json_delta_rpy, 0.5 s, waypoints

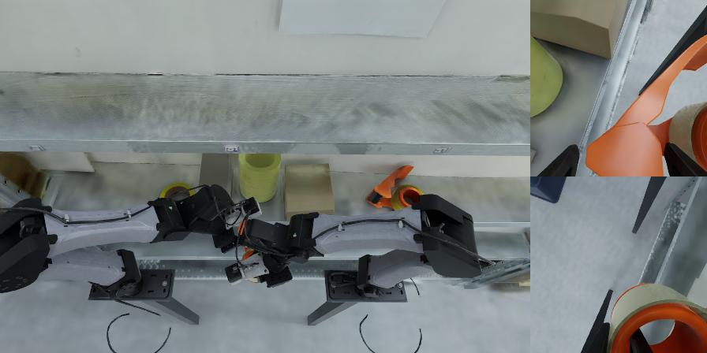R 12 -26 73, -16 34 -93, 93 37 -3, 18. L 133 20 89, 19 -63 -75, -95 -31 1, 75. Camera -165 -22 869, 51 -2 -86, 0 -100 2

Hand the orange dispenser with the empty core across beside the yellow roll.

{"right": {"position": {"x": 0.3, "y": 0.0, "z": 0.1}, "rotation": {"roll": 0.0, "pitch": -0.1, "yaw": 0.0}, "grip": 0.00}, "left": {"position": {"x": 1.5, "y": -6.7, "z": -1.2}, "rotation": {"roll": -0.4, "pitch": -0.7, "yaw": 0.1}, "grip": 0.82}}
